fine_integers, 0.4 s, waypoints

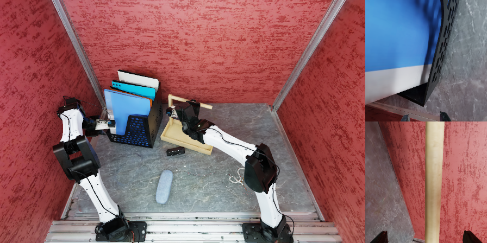R 502 10 249, 94 -11 -34, 33 -10 94, 71. L 436 466 135, 33 -25 -91, -95 -7 -32, 28. Camera -110 66 895, 63 -1 -78, 0 -100 2
50167,999,24857,15712,13124,9876,7136,43615,46622,13494,-21646,21124,-6474,2815

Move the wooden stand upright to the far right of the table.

50143,1465,25352,15534,13105,9852,7004,43324,46385,13117,-21450,22086,-5843,2782
